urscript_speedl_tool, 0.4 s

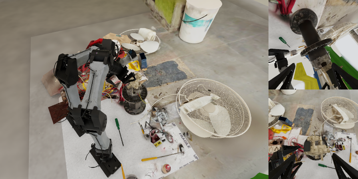R -26 551 528, 58 74 34, 50 0 -86, 95. L -84 677 585, 64 59 -49, 76 -42 50, 95. Camera 893, 0 80 60, 100 0 0

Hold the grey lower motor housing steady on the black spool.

speedl(in_tool([0.000, 0.000, 0.000, 0.01, 0.00, 0.00]), a=5) # right
rq_move(0) # right
speedl(in_tool([0.005, 0.008, 0.023, -0.06, -0.26, -0.50]), a=5) # left
rq_move(0) # left
